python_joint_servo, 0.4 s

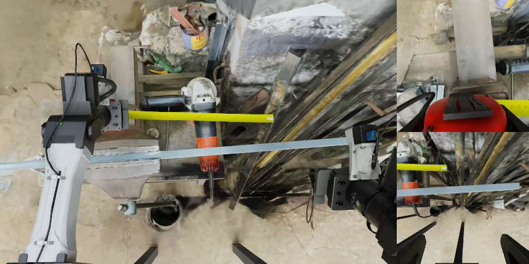R joints -13 78 99 -83 -7 -10, 283 -275 301, 48 1 -88, -1 -100 -2, 92. L joints -3 113 101 -52 0 1, 481 209 153, 45 -3 -89, -6 -100 0, 76. Camera 232 13 896, 24 -4 -97, -5 -100 2
right.servo_j([-0.232, 1.361, 1.725, -1.449, -0.120, -0.179])
right.gripper.move(0.092)
left.servo_j([-0.045, 1.966, 1.770, -0.913, 0.007, 0.020])
left.gripper.move(0.076)

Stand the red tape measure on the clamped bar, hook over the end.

left.servo_j([-0.050, 1.950, 1.821, -0.977, 0.005, 0.015])
left.gripper.move(0.068)
